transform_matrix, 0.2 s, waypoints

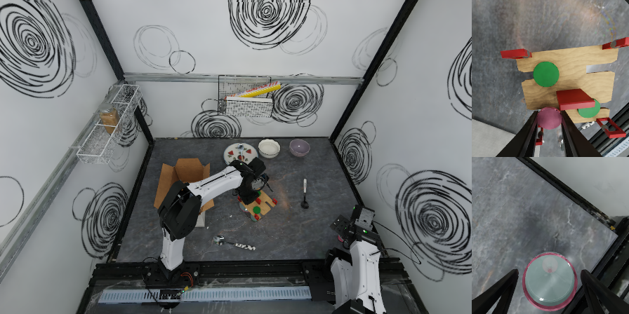R 131 -410 65, 33 -39 -86, -78 -63 -1, 90. L 273 5 103, 11 -17 -98, -83 -56 0, 34. Camera -138 82 884, 64 -3 -77, -2 -100 2
right matrix: 0.540 -0.776 0.325 0.131 -0.670 -0.630 -0.392 -0.410 0.510 -0.006 -0.860 0.065; gripper: 0.090
left matrix: 0.546 -0.831 0.107 0.273 -0.814 -0.556 -0.169 0.005 0.200 0.005 -0.980 0.103; gripper: 0.034

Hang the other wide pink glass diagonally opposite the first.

right matrix: 0.551 -0.767 0.330 0.130 -0.660 -0.642 -0.391 -0.409 0.511 -0.002 -0.859 0.061; gripper: 0.091
left gripper: 0.023
